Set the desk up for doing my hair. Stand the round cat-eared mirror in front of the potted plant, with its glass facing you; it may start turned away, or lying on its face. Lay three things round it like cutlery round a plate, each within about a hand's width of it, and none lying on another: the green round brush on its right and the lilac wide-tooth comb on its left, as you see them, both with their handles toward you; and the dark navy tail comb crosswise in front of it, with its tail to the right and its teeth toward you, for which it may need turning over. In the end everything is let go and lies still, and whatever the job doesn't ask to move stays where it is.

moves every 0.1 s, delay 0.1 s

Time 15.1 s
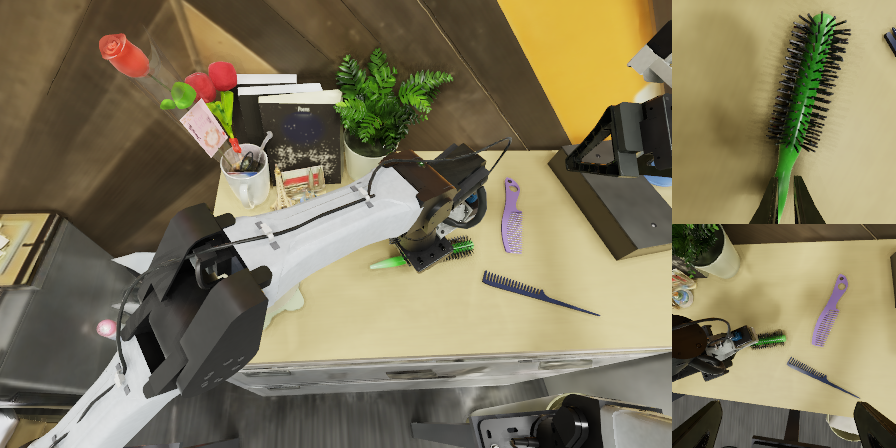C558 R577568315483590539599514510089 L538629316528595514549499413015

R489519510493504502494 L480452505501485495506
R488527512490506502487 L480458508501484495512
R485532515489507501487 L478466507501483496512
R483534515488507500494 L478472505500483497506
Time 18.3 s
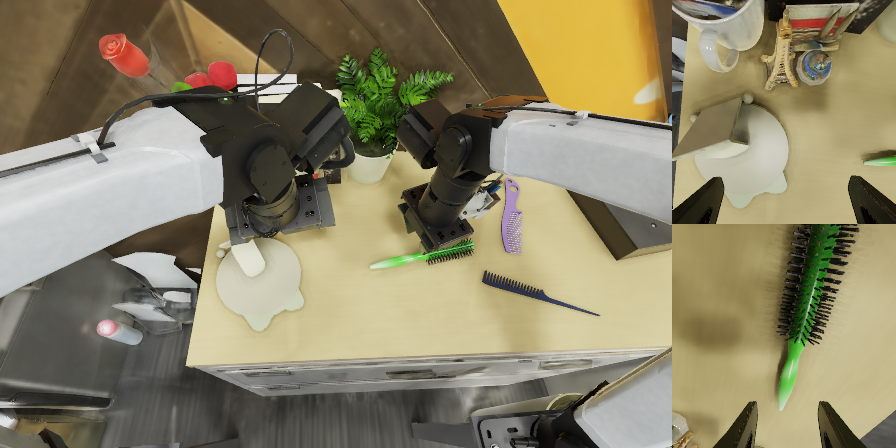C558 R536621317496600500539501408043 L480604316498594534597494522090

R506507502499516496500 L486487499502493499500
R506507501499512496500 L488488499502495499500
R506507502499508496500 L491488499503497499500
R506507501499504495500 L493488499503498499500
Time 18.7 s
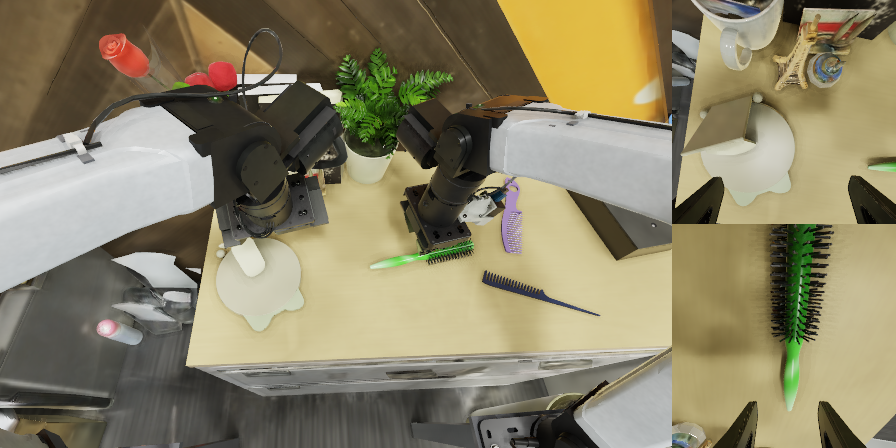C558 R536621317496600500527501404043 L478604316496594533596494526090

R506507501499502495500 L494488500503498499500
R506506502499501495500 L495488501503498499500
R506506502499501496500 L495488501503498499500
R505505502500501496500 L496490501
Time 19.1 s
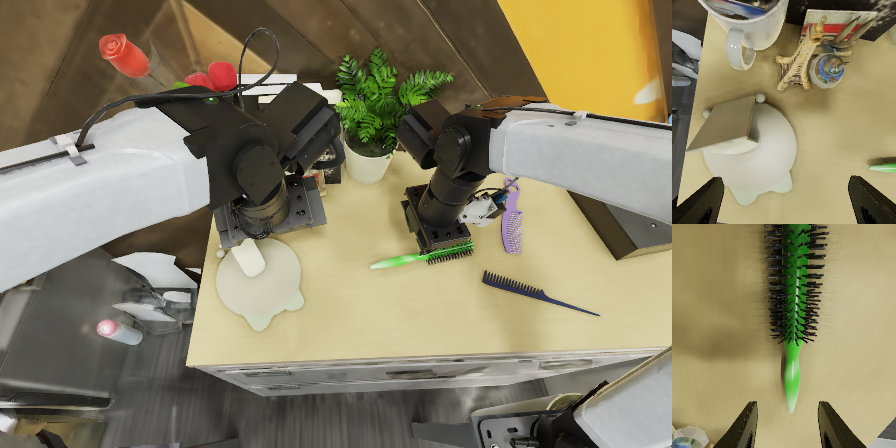C558 R536621317497600499524500403043 L477603316496594534596494527090

R503503502 L497494500
R502501501 L498498500
hold
hold
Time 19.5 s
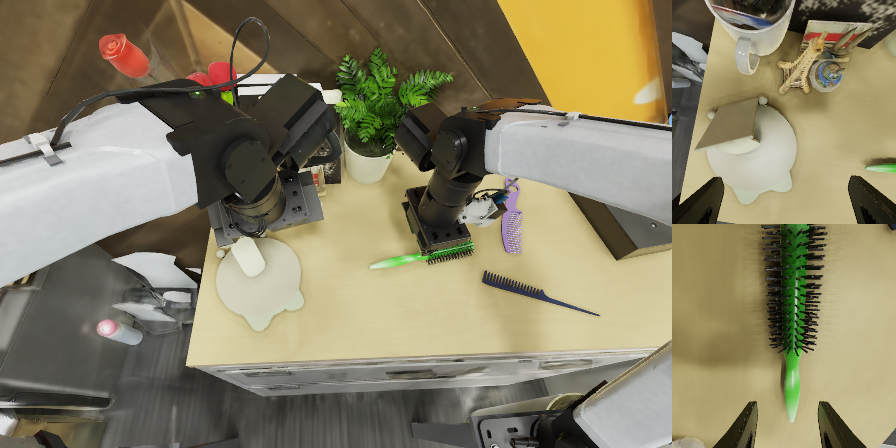C558 R537622317500600500523500403043 L476601316496593536596493528090

hold
hold
R499512499
R499522498499499501500
R501526495
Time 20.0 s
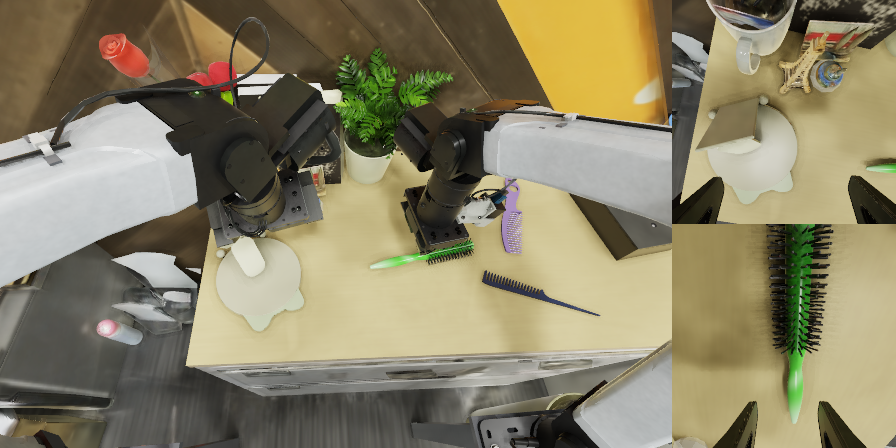C558 R537624318500600501524501403043 L476601316496593536596493528090

R503524493497499500500
R501520495
R501517495
R501515495
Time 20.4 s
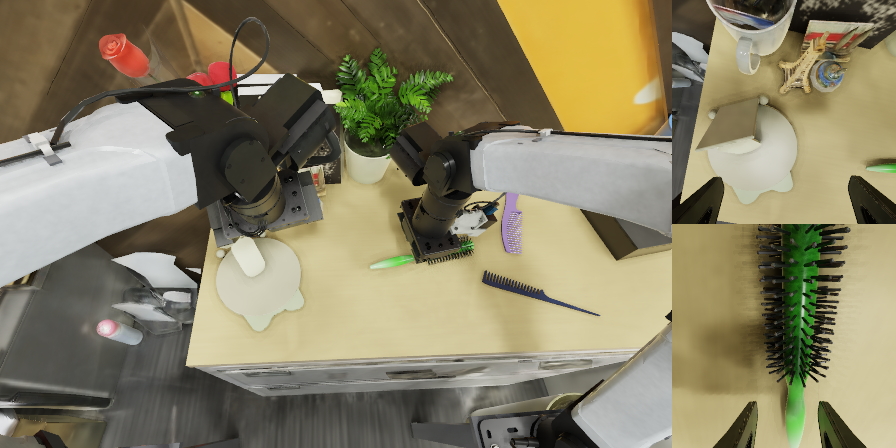C558 R537631317500600500524500403043 L476601316496593536596493528090

R501513495
R501510496
R501509496
R501510496
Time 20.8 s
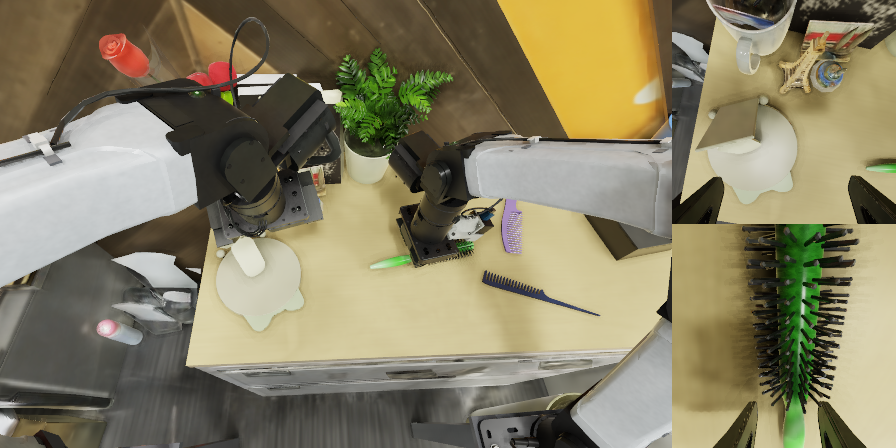C558 R537634317500600500524500403043 L476601316496593536596493528090

R501511496
R501510495
R501507496
R500504496
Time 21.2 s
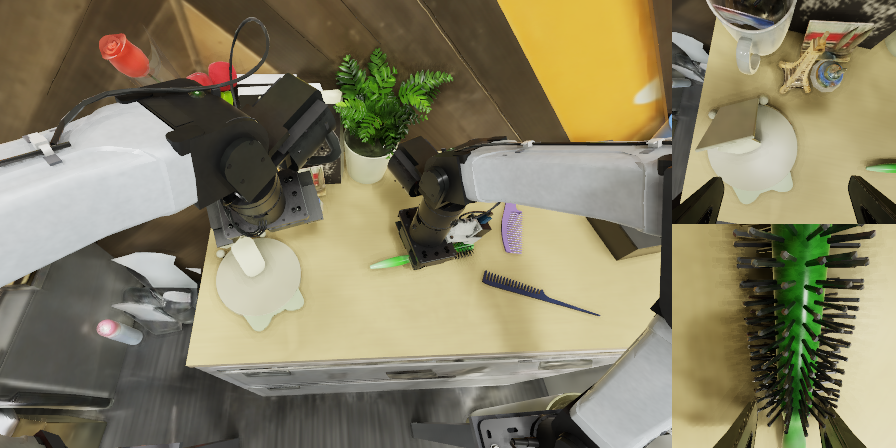C558 R537637317500600500524500403043 L476601316496593536596493528090

R500504496
R500504496
R501504496
R500504496
R500504496
R501504496
R500504496
R500504496
R501504496
R500504496
R500504496
R501504496499499500460
R501504496499499500460
R501502496499499500483
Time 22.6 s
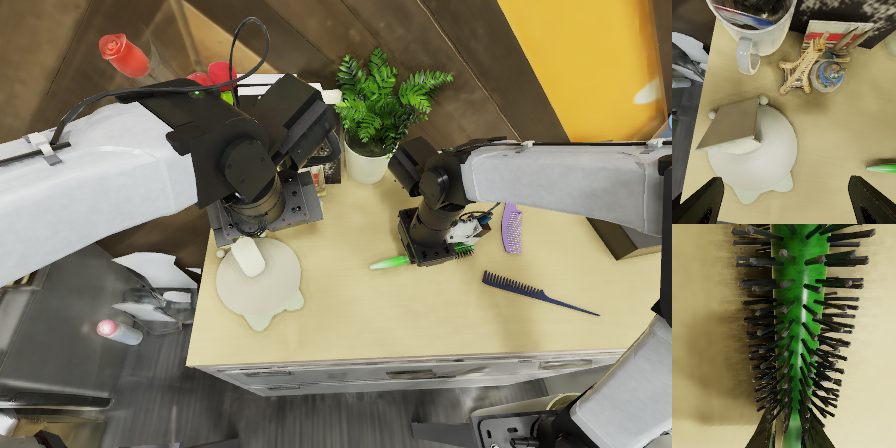C558 R537637317500600500524500403013 L476601316496593536596493528090

R501502496499499500494
R501502496499499500494
R501502496499499500494
R501502496
R501502496
R501502496
R501502496
R501502496
R501502496
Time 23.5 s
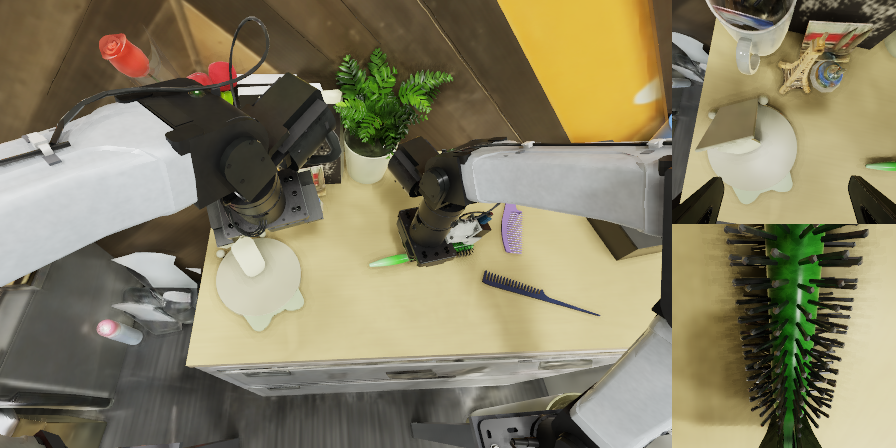C558 R537637317500600500524500403007 L476601316496593536596493528090

R501502496
R501502496
R501502496
R501502496
R501502496
R501502496
R501502496
R501492497 L493501498499497499500
R500482498 L485502496499493499500
R502468500499493501494 L474503492499488499500
R501454508503488502494 L466506486498484500500
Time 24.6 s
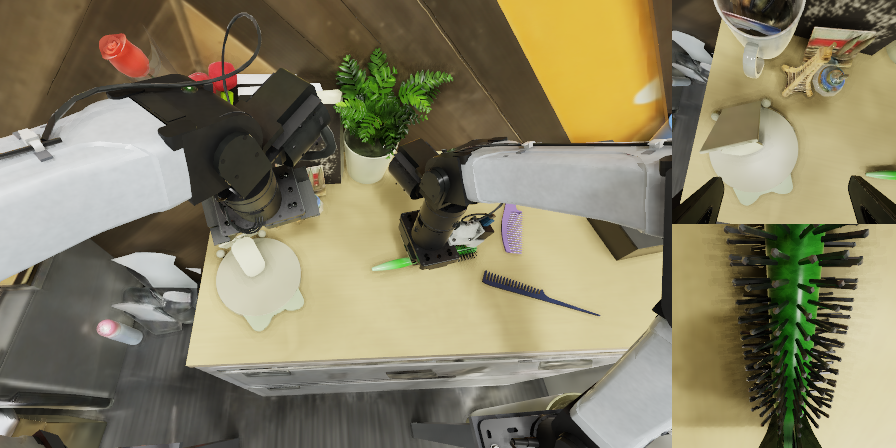C558 R539636314503600495524495403007 L474600316496593536594492532090

R499453518507482505494 L465510484497483501500
R499459521509478507494 L466513484497484502500
R504470518507476505494 L477512488498489502500
R506476515505475504494 L486510491498493502500
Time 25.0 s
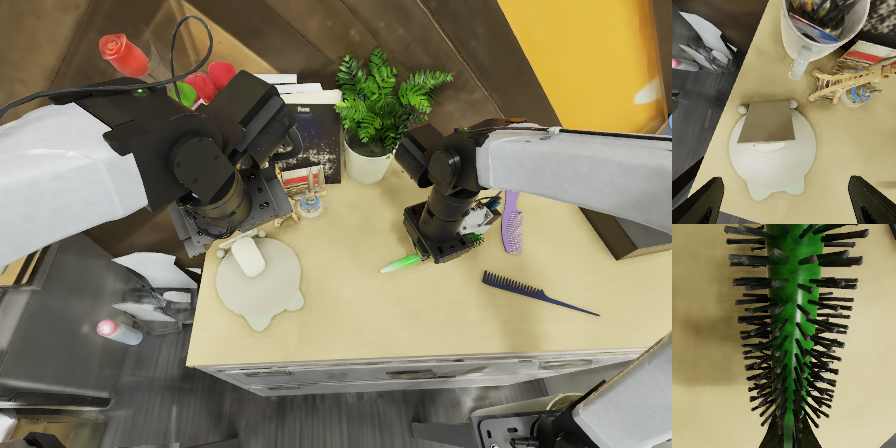C558 R540628313503600494541494409007 L465601313492594534588491546090

R506478516506474504494 L492509493498497502500
R505479517506474505494 L493509493498498502500
R506480517506474505494 L493509493498499503500
R506481516506474504494 L493509493498499503500
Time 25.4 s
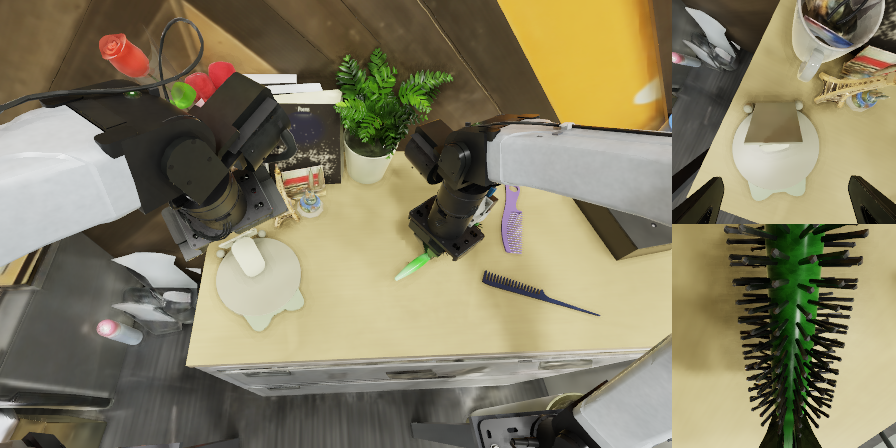C558 R543628314503600494562493422007 L464601313491594534587491549090

R507481515506474504494 L495506495
R507482514506474504494 L497503497
R508482514506474504494 L498501499
R508483513505474504494
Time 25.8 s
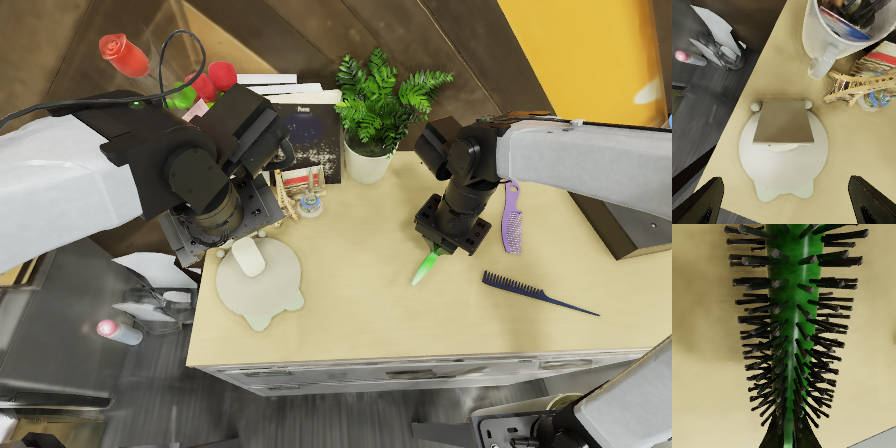C558 R546628316503600494580494440007 L462603311489594533586493550090

R509484511505474503494
R509485511505474503494
R509485510505474503494
R510486509505474503494
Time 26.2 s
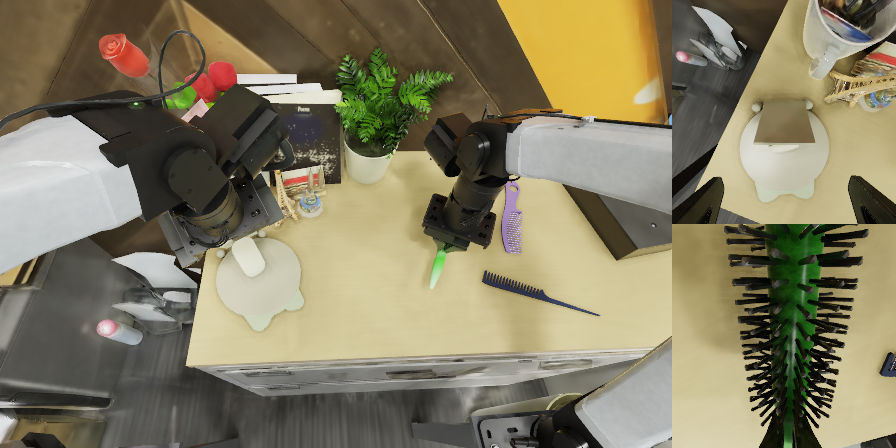C558 R549627317502600494592496462007 L462603311488594533586493550090

R511488508505474503494
R511490508504474502494
R510497508504474502494
R509503509505476502494
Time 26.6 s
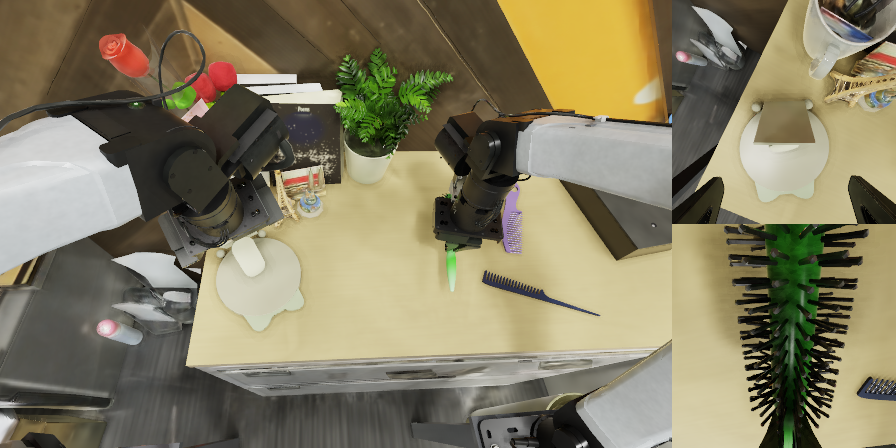C558 R552628317502600495599497486007 L462603311488594533586493550090

R508502507504482502494
R506503506503489501494
R503504507503494501494
R503505506502497501494
